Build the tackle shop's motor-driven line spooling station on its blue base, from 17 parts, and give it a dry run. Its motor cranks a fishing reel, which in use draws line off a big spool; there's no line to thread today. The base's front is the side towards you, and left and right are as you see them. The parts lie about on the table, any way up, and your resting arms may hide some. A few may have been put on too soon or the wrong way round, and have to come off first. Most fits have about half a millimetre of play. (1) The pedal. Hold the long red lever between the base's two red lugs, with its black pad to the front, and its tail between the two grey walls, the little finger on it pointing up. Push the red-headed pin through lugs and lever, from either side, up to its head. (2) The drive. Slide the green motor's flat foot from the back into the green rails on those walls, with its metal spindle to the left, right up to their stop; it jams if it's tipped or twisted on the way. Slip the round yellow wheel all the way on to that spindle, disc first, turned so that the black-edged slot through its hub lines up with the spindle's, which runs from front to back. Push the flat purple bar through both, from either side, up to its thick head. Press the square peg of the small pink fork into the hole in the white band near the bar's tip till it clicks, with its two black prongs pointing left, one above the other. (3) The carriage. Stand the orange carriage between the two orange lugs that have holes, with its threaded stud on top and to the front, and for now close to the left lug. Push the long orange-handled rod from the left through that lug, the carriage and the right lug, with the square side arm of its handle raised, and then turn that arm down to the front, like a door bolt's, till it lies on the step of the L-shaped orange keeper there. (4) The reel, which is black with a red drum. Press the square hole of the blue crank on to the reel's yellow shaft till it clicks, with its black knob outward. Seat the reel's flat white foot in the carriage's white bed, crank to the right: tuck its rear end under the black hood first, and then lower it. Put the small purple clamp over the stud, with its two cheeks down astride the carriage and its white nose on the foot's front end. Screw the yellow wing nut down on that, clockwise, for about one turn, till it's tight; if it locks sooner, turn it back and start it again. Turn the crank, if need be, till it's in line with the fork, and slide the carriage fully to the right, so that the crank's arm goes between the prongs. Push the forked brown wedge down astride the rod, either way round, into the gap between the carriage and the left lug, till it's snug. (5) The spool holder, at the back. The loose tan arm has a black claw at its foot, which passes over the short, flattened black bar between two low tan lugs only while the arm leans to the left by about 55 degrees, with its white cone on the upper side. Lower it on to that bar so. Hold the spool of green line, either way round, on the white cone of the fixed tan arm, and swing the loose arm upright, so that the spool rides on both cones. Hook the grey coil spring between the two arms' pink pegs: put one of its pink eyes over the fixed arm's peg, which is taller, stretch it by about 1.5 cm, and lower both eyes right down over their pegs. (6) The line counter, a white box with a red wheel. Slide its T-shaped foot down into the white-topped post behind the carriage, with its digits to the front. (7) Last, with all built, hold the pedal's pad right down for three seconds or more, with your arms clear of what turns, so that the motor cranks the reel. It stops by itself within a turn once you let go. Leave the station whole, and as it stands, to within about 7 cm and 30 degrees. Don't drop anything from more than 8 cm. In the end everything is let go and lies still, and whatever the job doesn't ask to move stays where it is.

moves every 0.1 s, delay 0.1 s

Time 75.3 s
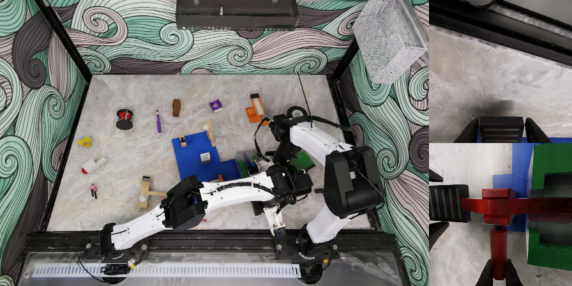C562 R549714329484594471473524593014 L541718307500600502404500472050

R490499496499501504490
R493499497499501503490
R494499498
R494499498
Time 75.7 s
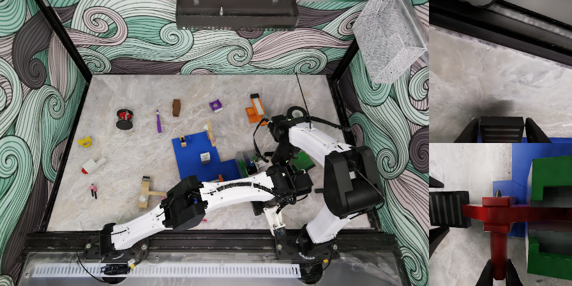C562 R548714328482594471473524593014 L541718307500600502404500472050

R498499499500500501514
R501500500500500500512
R501500500500500500510
R509502502501500496500
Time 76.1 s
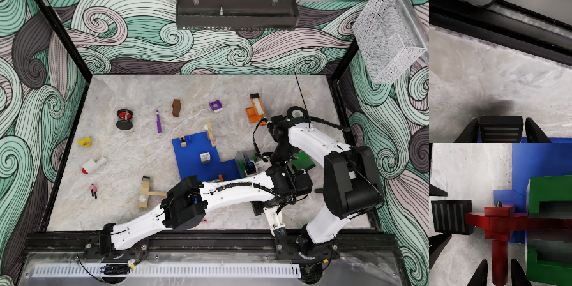C562 R545713328479593470473524593025 L541718307500600502404500472050

R510502502501500496500
R510502502501499496500
R513494502500499495500
R516485502499499495500
R516477512503500495500
R517471525508501495500
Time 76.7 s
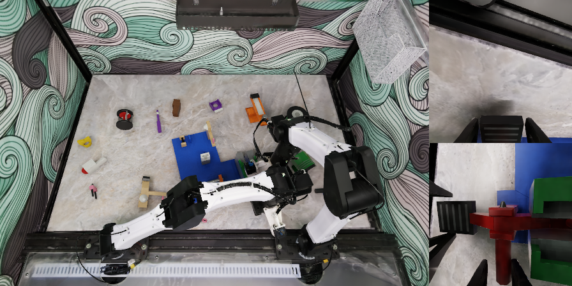C562 R546712327478592468473526593025 L541718307500600502404500472050

R516477532513502495519
R516485533516503495519
R517493532517503494510
R516496538519504494500
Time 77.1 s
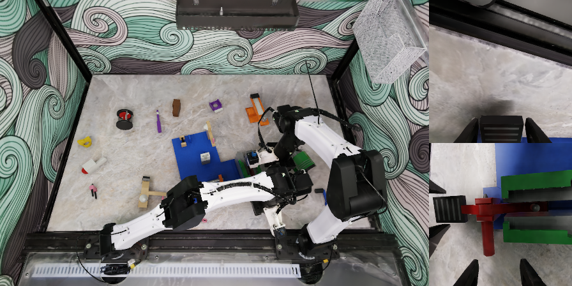C562 R546705335475594479476515596044 L541718307500600502404500472050

R518495546523506494519
R520493552526509493519
R523489554528512493528
R526487554528513492519
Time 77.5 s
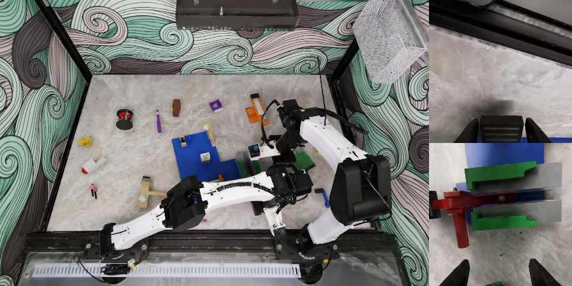C562 R547703345472596498482497598071 L541718307500600502404500472050

R531489545522518491513 L494492499499500502500
R535490539517523491500 L489483498499500503500
R538494529511527491500 L487469501499498501500
R539496523507529492500 L490455504499495498500
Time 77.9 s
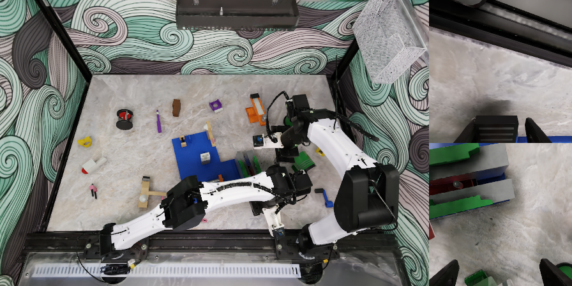C562 R551701352474595514496485599084 L539718307497600501404498472050

R533497518505522492500 L491456505499495497500
R529498513504519492500 L489459509498491497500
R527499510502516491500 L488468513497488496500
R528500508501516491500 L490474517496485495500
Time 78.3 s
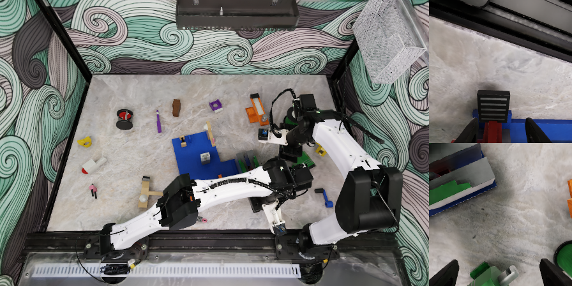C562 R556701354477596517515486598084 L537708308500600500406499467050

R529500506500517491500 L491476518496484494500
R533501503498520491500 L489474523495481493500
R536502501496524491500 L488472527495478491500
R538503499495526490500 L487470531495475490500
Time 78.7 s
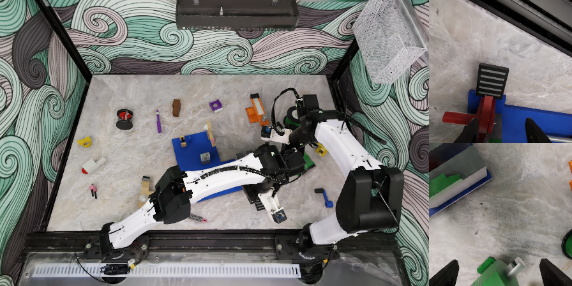C562 R560701353480597516527490596084 L534703314503600497411501454050

R538503498494528490500 L487468532495474489500
R538503496493528490500 L488468531494474488500
R538503496493528490500 L487469529494474488500
R538503496493528489500 L486470528494474488500
